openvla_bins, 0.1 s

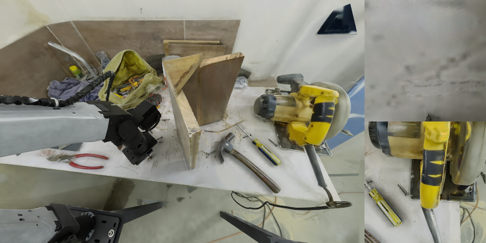R 392 -40 170, 9 9 99, 99 7 -10, 93. L -133 129 454, 5 55 83, 69 -62 37, 2. Camera 457, -6 -54 -84

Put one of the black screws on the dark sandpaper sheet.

128 128 128 128 128 128 255 127 122 120 129 128 128 0
